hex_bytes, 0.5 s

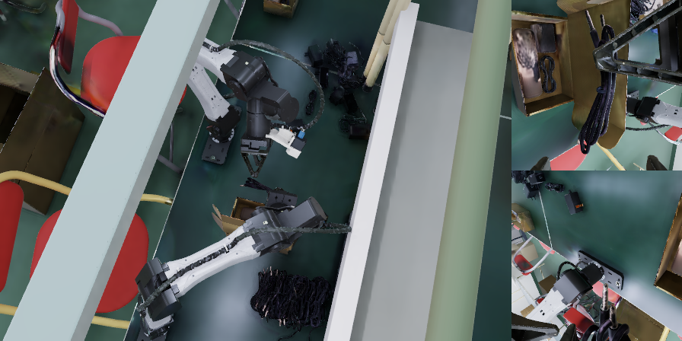R 54 1152 369, 1 71 71, -22 69 -69, 27. L 3 1120 432, -3 71 -71, -18 -70 -69, 63. Camera 1392, 0 94 35, 100 0 0

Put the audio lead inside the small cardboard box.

7FC7FE80F8087FC806FFF8107F58F080980D7FF4EB
